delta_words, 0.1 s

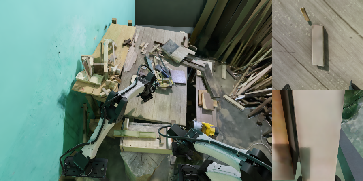R 241 918 218, 0 100 0, 100 0 0, 30. L 74 961 613, 11 96 28, 54 18 -82, 62. Camera 1076, 1 83 56, 100 -1 0

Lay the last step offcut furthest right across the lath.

R left 19 up 1 away 3 cw 1 close 16 L right 1 down 7 away 3 open 1
